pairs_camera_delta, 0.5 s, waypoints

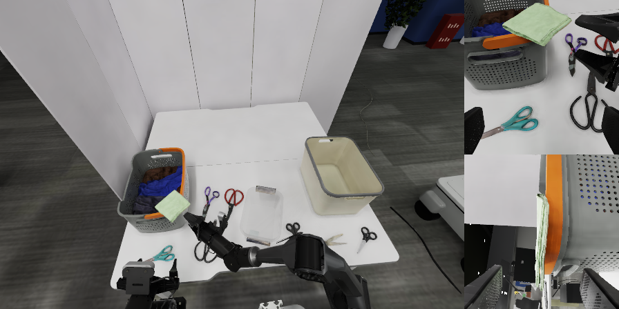R -158 250 783, -78 -41 47, 6 70 71, 63. L -230 336 634, -2 -26 97, 100 3 3, 100. Camera 936, -3 -69 -73

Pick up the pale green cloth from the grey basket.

R: position x=-27 y=-20 z=+19 rotation rx=+0.6 ry=-0.2 rz=+0.0 grip=-25
